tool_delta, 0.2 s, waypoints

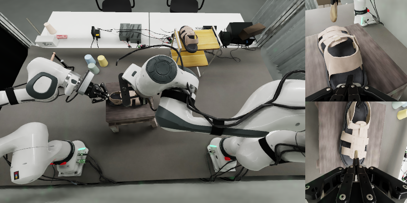R -56 540 277, -23 93 29, -19 -34 92, 3. L -230 627 286, 76 63 -18, -26 3 -97, 1. Camera 932, 2 92 40, 100 -2 0

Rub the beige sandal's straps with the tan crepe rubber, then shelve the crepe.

R501491510502497503497 L483499512498496497499
